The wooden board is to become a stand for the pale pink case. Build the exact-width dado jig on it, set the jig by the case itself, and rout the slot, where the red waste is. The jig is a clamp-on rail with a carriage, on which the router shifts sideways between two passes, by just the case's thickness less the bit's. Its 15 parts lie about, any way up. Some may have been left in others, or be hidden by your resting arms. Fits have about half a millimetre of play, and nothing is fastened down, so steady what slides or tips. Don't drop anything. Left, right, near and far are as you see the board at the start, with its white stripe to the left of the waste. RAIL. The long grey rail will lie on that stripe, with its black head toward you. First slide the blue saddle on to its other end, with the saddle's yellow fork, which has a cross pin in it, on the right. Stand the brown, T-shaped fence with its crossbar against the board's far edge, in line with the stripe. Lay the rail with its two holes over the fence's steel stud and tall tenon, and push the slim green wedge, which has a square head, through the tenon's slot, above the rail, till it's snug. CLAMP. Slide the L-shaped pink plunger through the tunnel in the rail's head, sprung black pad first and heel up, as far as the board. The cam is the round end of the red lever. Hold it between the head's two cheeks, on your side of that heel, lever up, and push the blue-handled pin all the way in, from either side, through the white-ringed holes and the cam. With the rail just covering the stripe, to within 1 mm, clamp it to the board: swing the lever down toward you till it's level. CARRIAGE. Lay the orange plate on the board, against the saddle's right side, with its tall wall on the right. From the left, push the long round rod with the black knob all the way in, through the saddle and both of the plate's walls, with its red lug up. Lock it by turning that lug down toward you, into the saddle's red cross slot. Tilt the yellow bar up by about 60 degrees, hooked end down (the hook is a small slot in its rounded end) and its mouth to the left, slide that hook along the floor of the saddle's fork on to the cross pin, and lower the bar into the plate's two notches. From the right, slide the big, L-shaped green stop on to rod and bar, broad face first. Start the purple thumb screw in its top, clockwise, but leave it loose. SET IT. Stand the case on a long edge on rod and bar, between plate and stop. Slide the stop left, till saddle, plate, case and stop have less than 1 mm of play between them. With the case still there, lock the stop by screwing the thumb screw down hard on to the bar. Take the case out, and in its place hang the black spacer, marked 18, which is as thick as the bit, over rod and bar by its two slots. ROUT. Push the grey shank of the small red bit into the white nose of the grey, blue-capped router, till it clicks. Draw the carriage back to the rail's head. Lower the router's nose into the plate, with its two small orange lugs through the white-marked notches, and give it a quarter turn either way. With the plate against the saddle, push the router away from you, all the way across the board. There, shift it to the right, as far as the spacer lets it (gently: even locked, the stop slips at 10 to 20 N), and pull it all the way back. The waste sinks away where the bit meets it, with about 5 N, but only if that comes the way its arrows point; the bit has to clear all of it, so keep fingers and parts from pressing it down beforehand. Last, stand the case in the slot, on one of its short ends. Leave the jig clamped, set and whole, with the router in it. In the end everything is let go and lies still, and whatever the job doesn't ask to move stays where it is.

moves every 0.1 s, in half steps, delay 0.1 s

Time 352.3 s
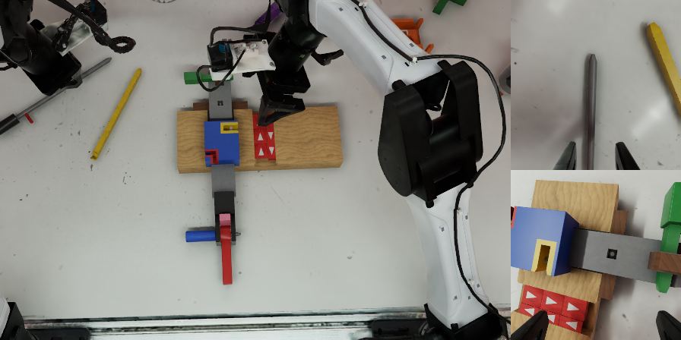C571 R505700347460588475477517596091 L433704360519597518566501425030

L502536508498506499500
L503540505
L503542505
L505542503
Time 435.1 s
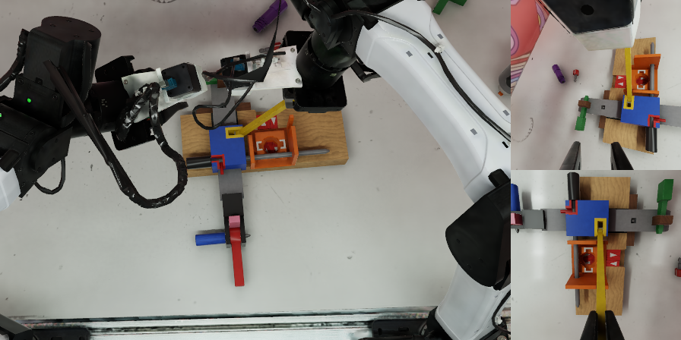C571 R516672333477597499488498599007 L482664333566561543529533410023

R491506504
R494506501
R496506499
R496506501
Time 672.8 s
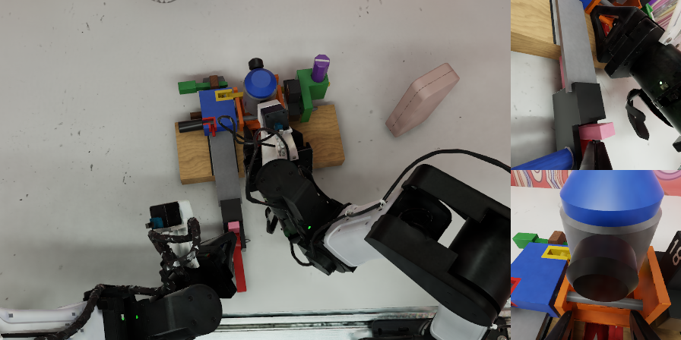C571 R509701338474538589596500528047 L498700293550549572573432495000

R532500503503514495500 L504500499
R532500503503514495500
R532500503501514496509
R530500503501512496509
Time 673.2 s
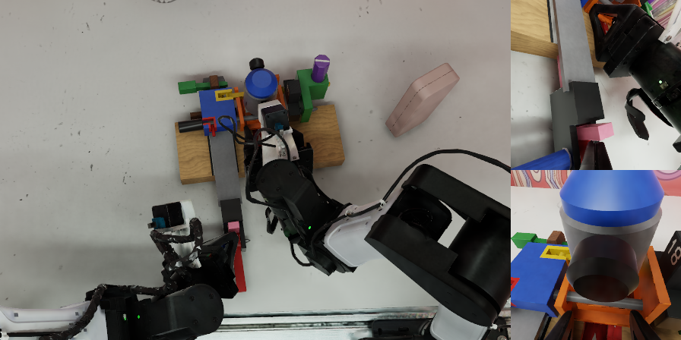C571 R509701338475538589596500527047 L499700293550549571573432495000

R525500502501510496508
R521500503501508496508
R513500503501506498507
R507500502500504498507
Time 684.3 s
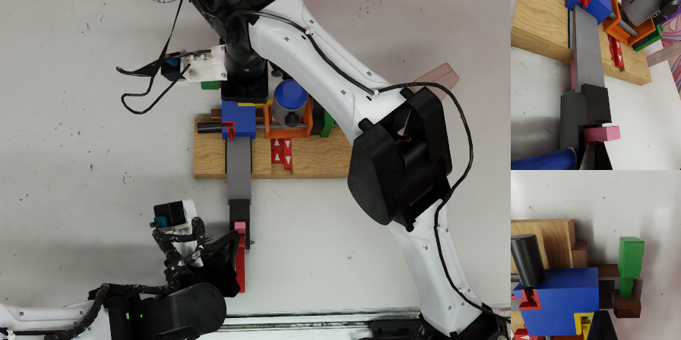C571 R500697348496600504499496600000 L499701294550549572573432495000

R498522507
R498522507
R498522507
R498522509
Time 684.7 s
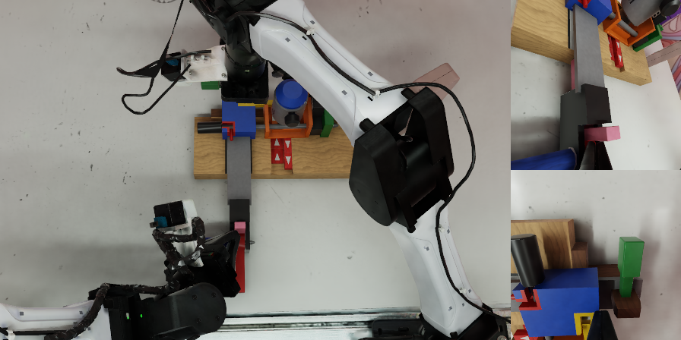C571 R500697348496600504499496600000 L499701294550549572573432495000

R498522507
R498522507
R498522507
R498522507
R498522509
R498522509
R498522507
R498522507
R498522507
R498522507
R498518509
R498514509
R499508511
R497504511
R495498514
R494490516
R495492514
R499490511
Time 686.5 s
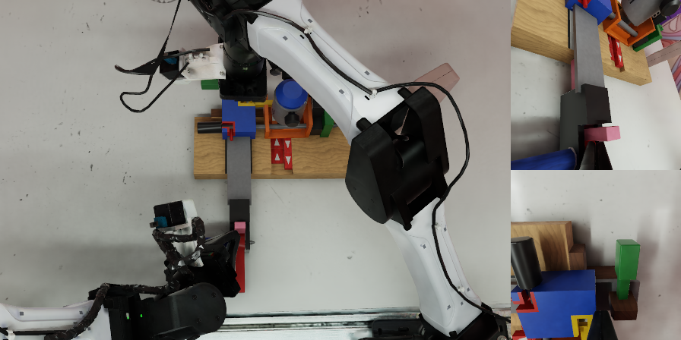C571 R499697349496600504499496600000 L499701294550549572573432495000

R500492508
R500494510
R499500511
R499504511
R499510511
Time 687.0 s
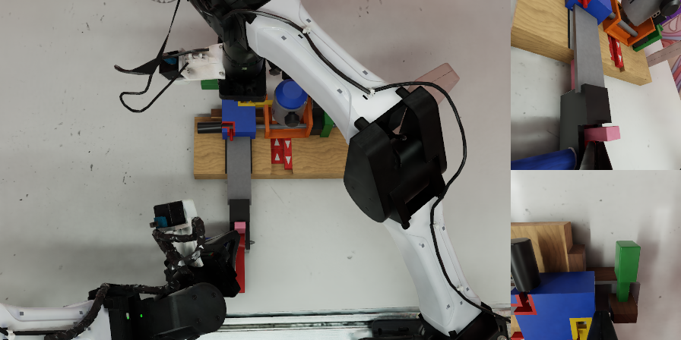C571 R499697349497600503499496600000 L499701294550549572573432495000

R499514511
R499508511
R500504510
R500500508
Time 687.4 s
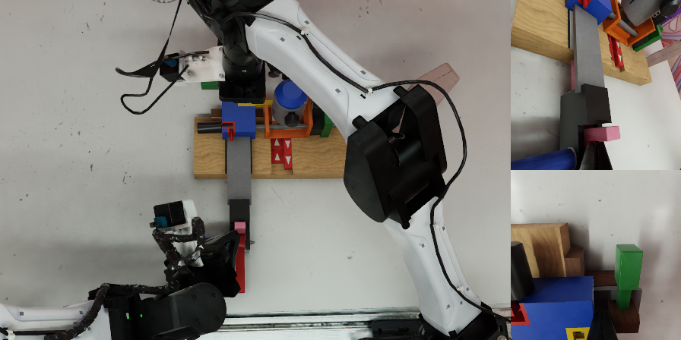C571 R499699350496600504499496600000 L499701294550549572573432495000

R500498508
R500498508
R500496508
R500496508
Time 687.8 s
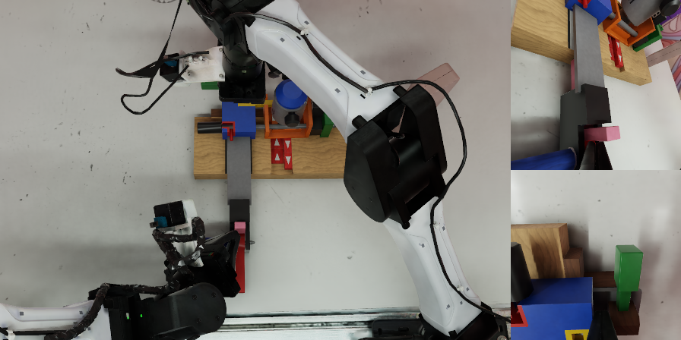C571 R499700350496600504499496600000 L499701294550549572573432495000

R499498506
R499498504
R499498504
R500498502
R500498502
hold
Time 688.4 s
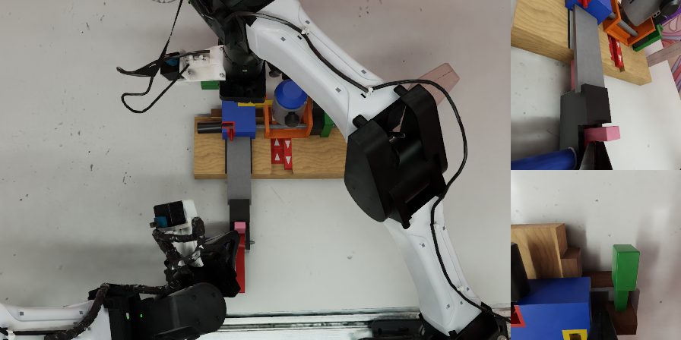C571 R499700350496600504499496600000 L499701294550549572573432495000

R500494502
R500494502
R500494502
R500496502
R497498497502498500507
R496500491502498500507
R497500488500498500511
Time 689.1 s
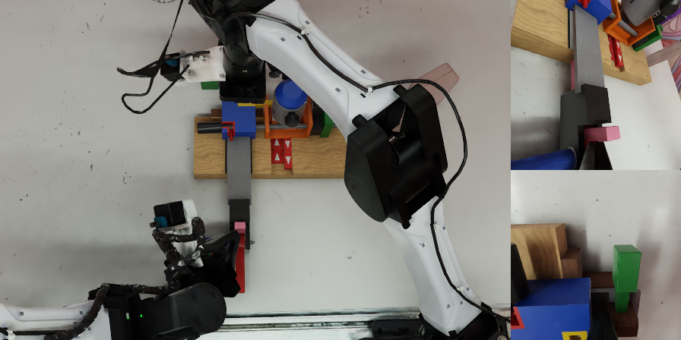C571 R499700350496600504499496600001 L499701294550549572573432495000

R497498486502498500509
R497498486502498500514
R497498486502498500509
R499498486502500500513
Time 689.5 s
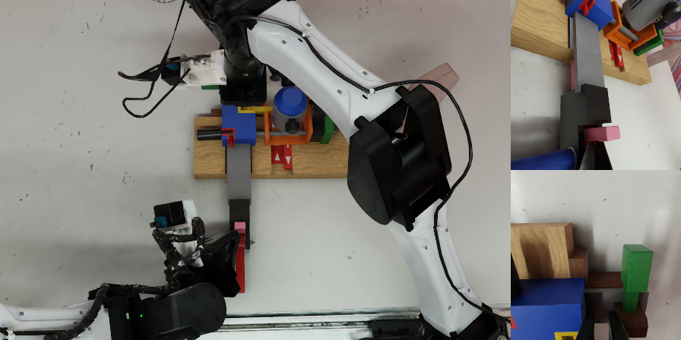C571 R499700348496600503498497600014 L499701294550549572573432495000

R497498486502500500508
R499496486504500499512
R497496486504500499509
R499496486503502497514
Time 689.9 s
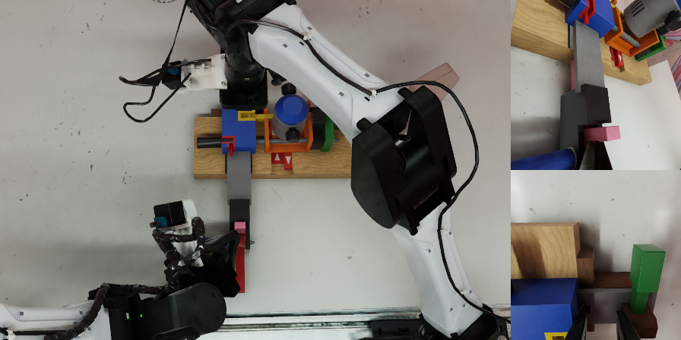C571 R499701347495600503498497600027 L499701294550549572573432495000

R497496488501502498509
R499496486501502498513
R499496488504502499509
R499496486504502499513
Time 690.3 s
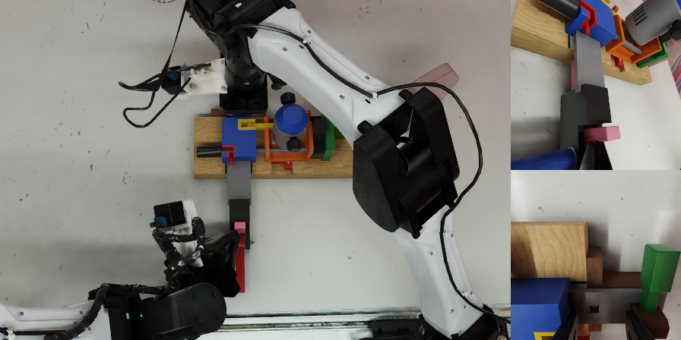C571 R500701345496600502497498600042 L499701294550549572573432495000

R497496488504502499508
R497494488504502499512
R497494488504504499509
R497494486504504499514
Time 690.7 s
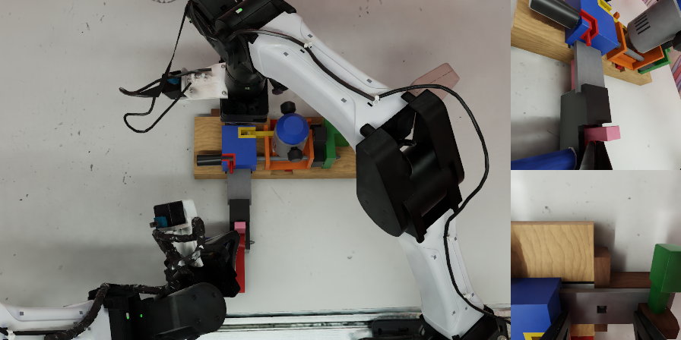C571 R500701343495600502497497600056 L499701294550549572573432495000

R497494488504504499509
R497494486504502499513
R497494488504502499508
R497494486504502499512
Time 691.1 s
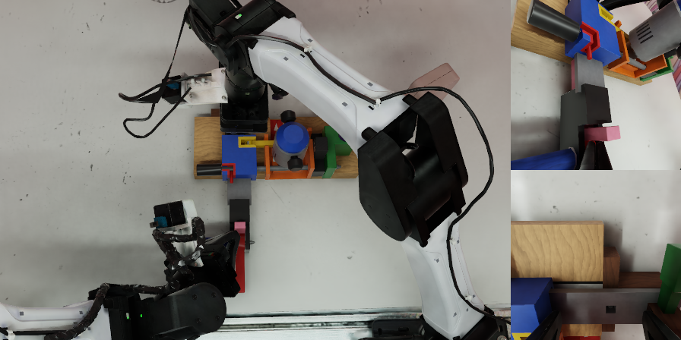C571 R500701341496600502497498600071 L499701294550549572573432495000

R497494488504504499508
R497494488504504499512
R497494488504504501508
R497494488504502501510
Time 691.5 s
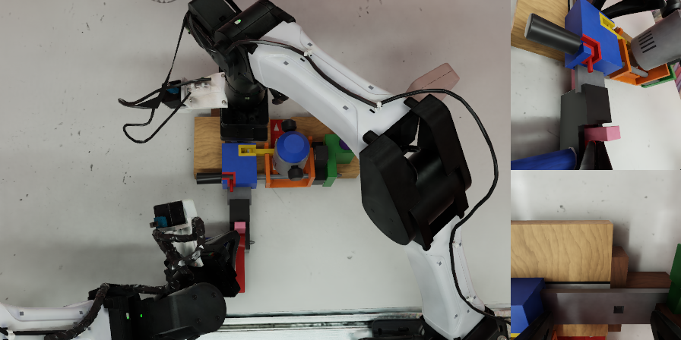C571 R500701339496600502497498600084 L499701294550549572573432495000

R496492491504502501506
R496492493
R497492495
R497492495
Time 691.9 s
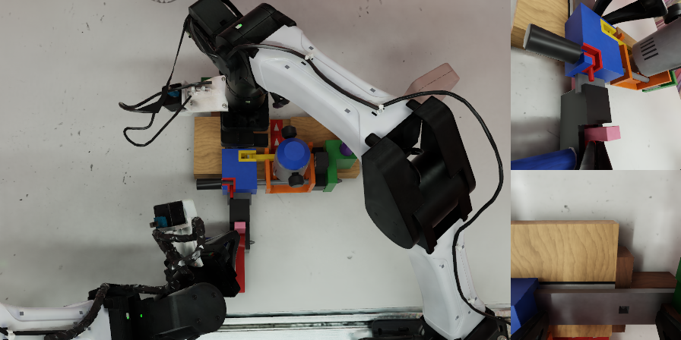C571 R500701339495600503497497600090 L499701294550549572573432495000

R497492495
R497492495
R497492495
R497492497
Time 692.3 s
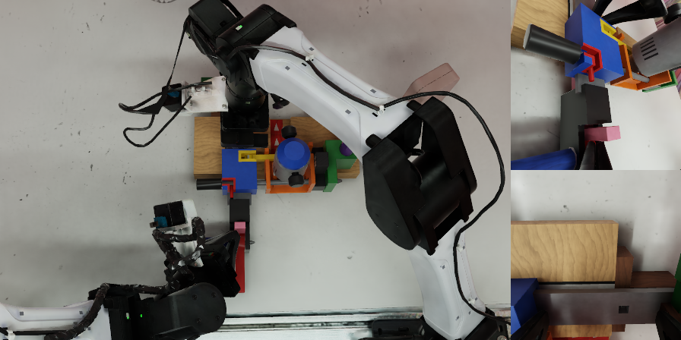C571 R500701339496600504498496600090 L499701294550549572573432495000

R498494499
R496494499
R496494499
R496494499
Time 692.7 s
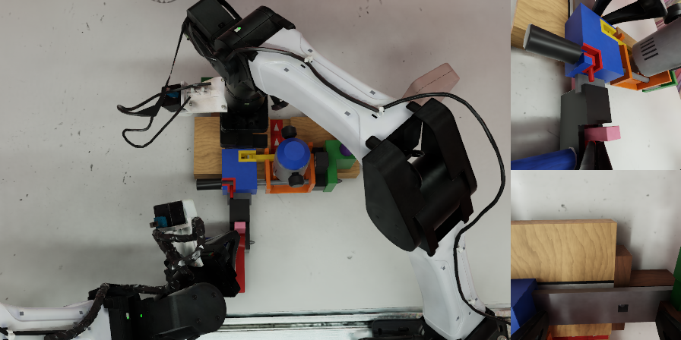C571 R500701339497600505498495600090 L499701294550549572573432495000

R496494499
R496494499
R496494499
R496496499
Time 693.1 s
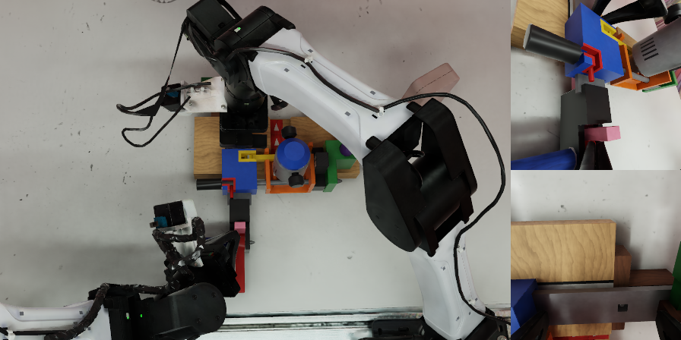C571 R500701339497600505499495600091 L499701294550549572573432495000

R498496499
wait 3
R501500496
R501500489496500499500
R502502485
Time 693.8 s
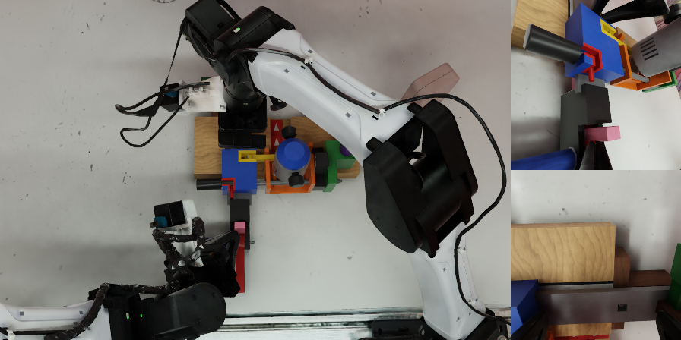C571 R499700339496600506499494600091 L499701294550549572573432495000

R503504479495498497500
R503504481495498497500
R506508474493500498500
R507512469491500496500
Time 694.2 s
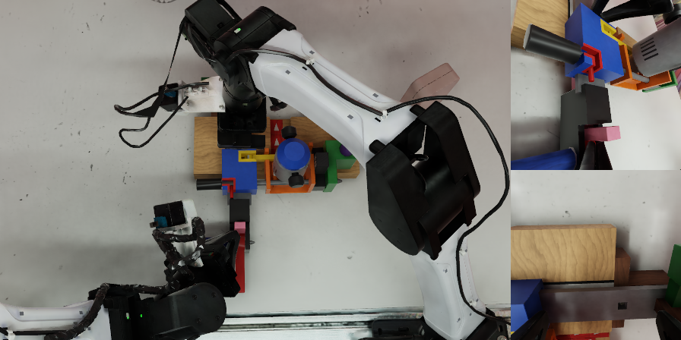C571 R499699338495600506498494600091 L499701294550549572573432495000

R508514467490500494500
R508514467488500495500
R509514469488500493500
R509514469488500493500
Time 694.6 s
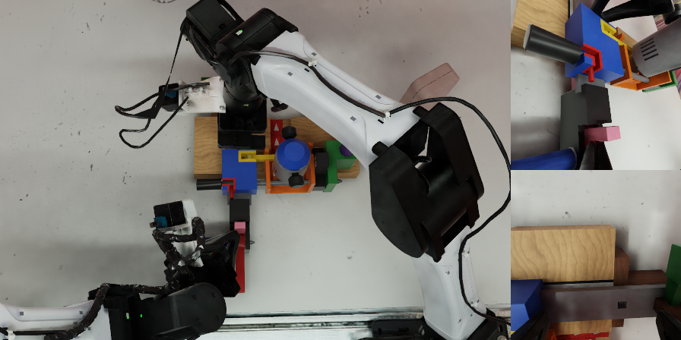C571 R499699338494600507499493600091 L499701294550549572573432495000

R509514469488500493500
R509514469488500493500
R509514469488500493500
R509514471488498495500
R509512477491498496500
